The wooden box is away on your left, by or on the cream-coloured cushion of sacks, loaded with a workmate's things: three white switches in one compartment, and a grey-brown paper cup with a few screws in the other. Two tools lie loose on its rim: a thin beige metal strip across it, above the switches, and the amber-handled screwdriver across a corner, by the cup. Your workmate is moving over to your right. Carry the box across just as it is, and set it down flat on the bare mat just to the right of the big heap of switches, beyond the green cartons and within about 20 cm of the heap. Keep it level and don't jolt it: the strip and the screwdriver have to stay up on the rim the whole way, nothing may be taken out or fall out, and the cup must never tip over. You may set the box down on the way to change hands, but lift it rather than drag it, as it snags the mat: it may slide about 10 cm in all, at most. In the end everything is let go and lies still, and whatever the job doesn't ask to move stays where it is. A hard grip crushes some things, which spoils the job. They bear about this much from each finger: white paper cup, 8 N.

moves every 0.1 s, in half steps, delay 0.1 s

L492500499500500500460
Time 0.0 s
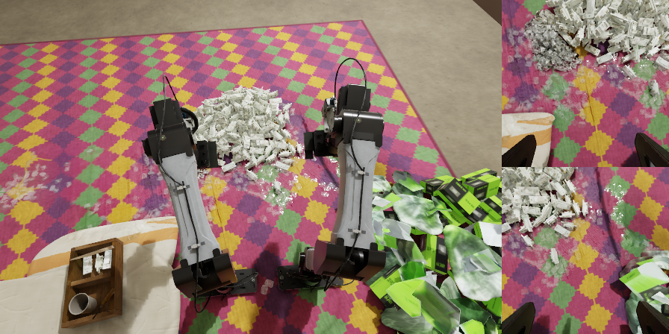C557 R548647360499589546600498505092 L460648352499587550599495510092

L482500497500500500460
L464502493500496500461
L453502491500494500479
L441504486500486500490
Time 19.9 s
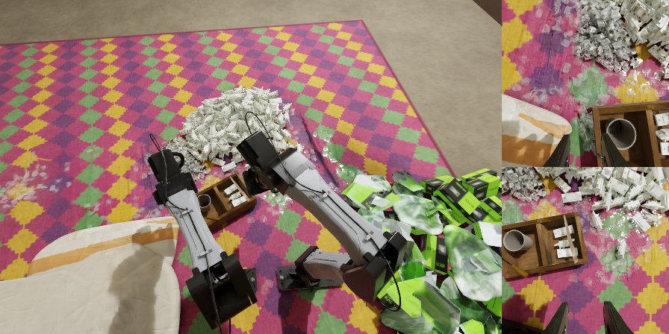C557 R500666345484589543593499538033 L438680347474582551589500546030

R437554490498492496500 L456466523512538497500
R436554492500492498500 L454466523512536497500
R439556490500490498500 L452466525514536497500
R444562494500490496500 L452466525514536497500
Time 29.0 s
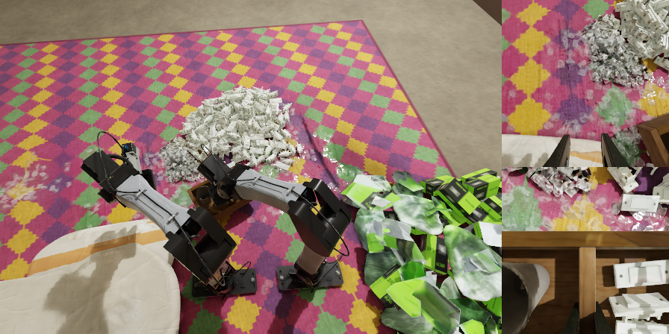C557 R472700354480590538585497553012 L416673351489577563598497522030

R551432548502506504490
R562414559503506508490
R562418559505506508490
R558432552505504508490
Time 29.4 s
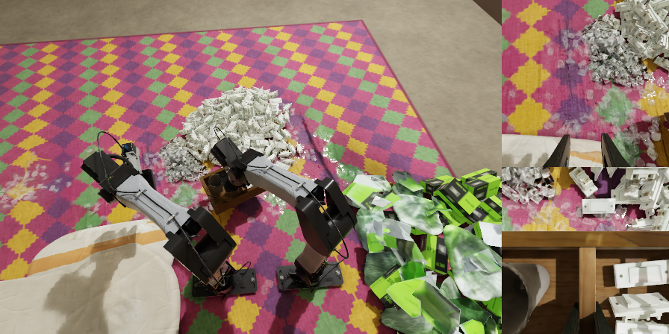C557 R483693363485592537589496546012 L416673351489577563598497522030

R551448542503502508490
R551464538502500506490
R551468538502500506490
R551468542501500508490
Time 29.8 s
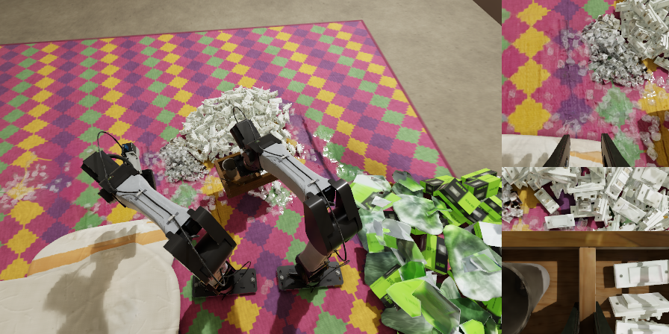C557 R495687372488591540592495539012 L416673351489577563598497522030

R553474542501500508490
R553484544502500506490
R551494542500500506490
R551500544498500506490
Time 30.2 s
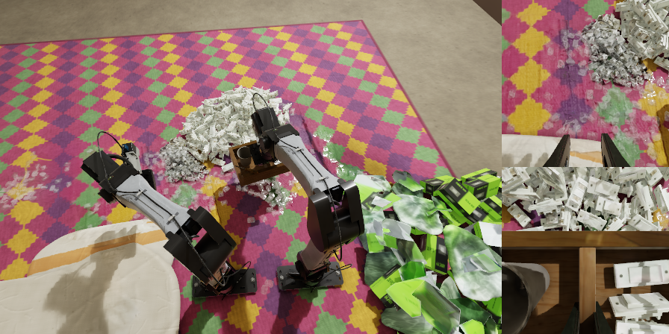C557 R508683381490590543595495532012 L416673351489577563598497522030

R551506546496500506490
R551508544496500506490
R551506544496500506490
R551504544498500506490
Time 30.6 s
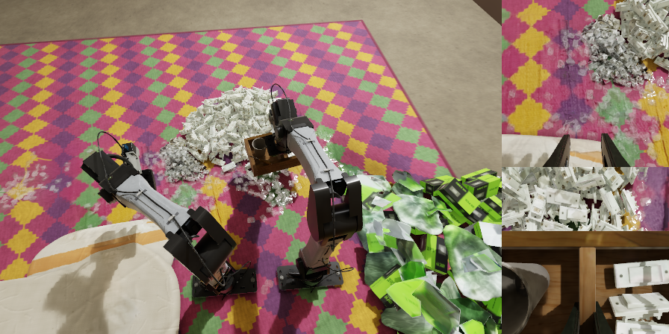C557 R521683389494590543597495525012 L416673351489577563598497522030

R551504546497500508490
R553504546497500508490
R553506546497500508490
R551506544499500508490
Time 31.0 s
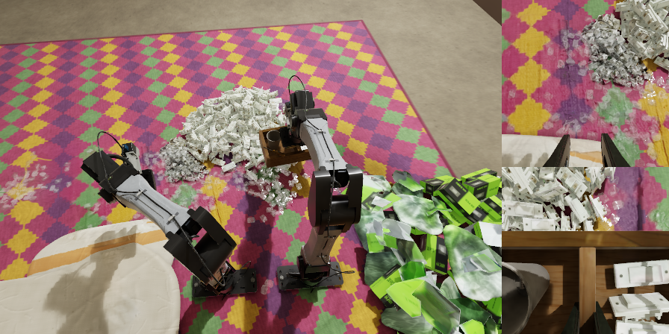C557 R533683396497590543598495519012 L416673351489577563598497522030

R551506544499500508490
R553504544499500508490
R553504546499500508490
R555504546499502510490
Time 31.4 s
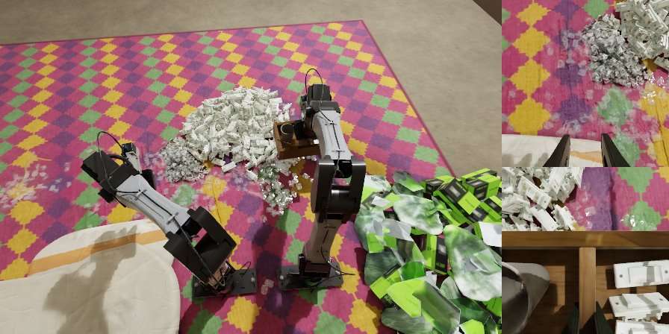C557 R546683403500590543599494513012 L416673351489577563598497522030

R555504544499502510490
R553504544501502510490
R553506544501502510490
R553506544501502510490
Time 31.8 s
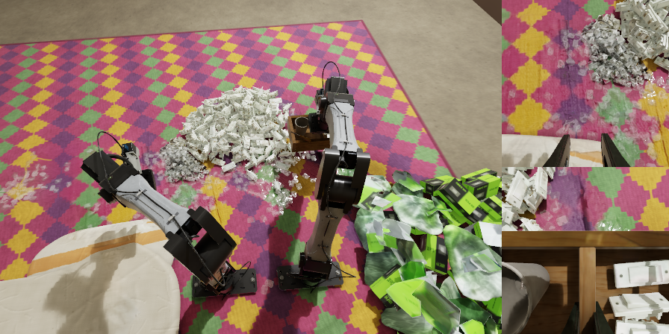C557 R559683410503591542600494506012 L416673351489577563598497522030

R555508544501500510490
R553520542501502510490
R551532542503502508490
R547540537501502510490
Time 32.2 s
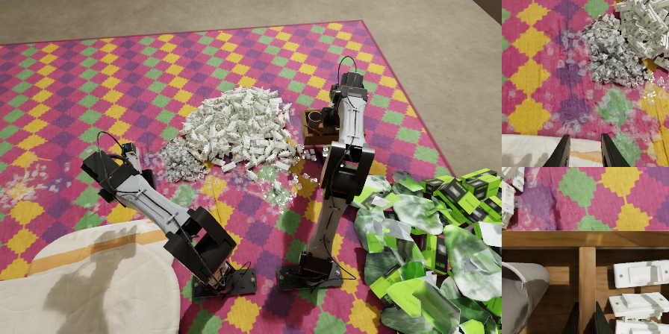C557 R572685417505591542600494500012 L416673351489577563598497522030

R536558533501502510490
R528568530503502510490
R518576525503502510490
R503586514499500510490
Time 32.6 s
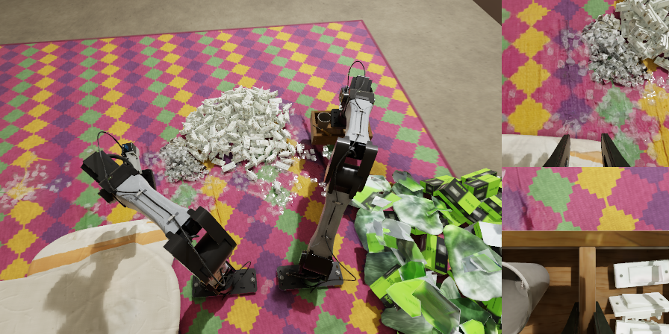C557 R582692422508590544600494494012 L416673351489577563598497522030

R492596499495498512490
R484596493491496513490
R483574491491496513490
R482560493495496512490
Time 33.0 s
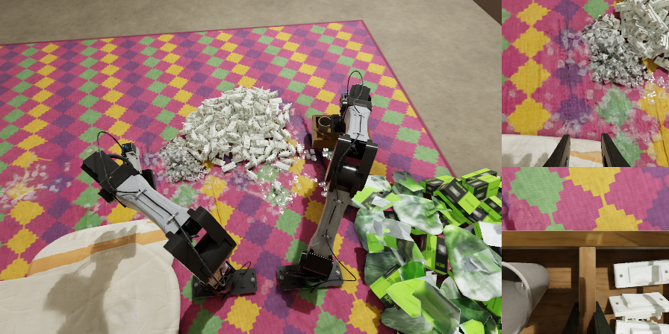C557 R584701424509590544600494493012 L416673351489577563598497522030

R484550495499496510490
R484550493497496512490
R483544489495496512490
R482542493497496512490
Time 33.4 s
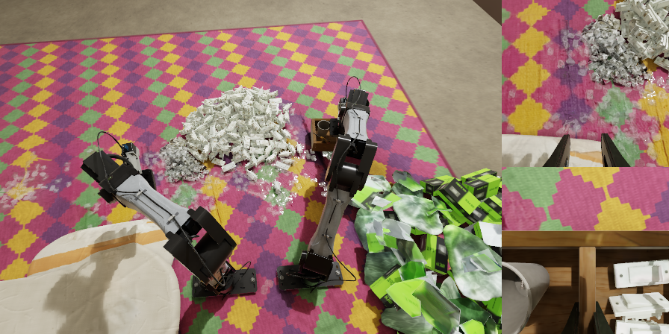C557 R585706424509590544600494493012 L416673351489577563598497522030

R480544493497496512490
R481548491495496512490
R481544491495496512490
R480546493495496512490
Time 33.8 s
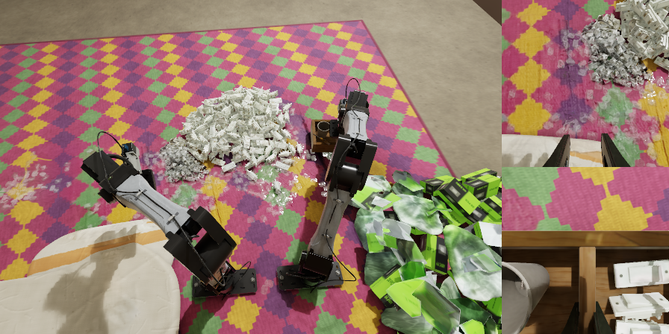C557 R585707424509589544600494493012 L416673351489577563598497522030

R480548493497496512490
R481546491495496512490
R479542488495496512490
R479536488495496512490
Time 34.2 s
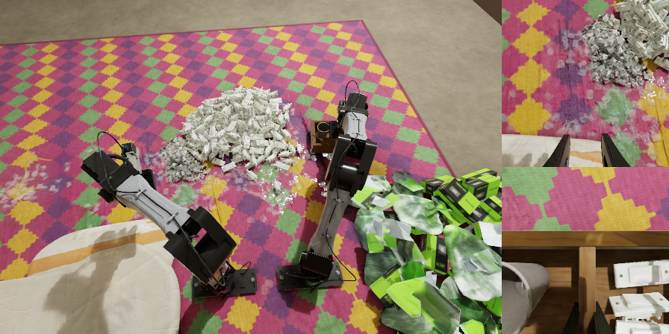C557 R585710424509589544600494493012 L416673351489577563598497522030

R481534491495496512490
R480530493497496512490
R480530493497496512490
R482528493497496510490
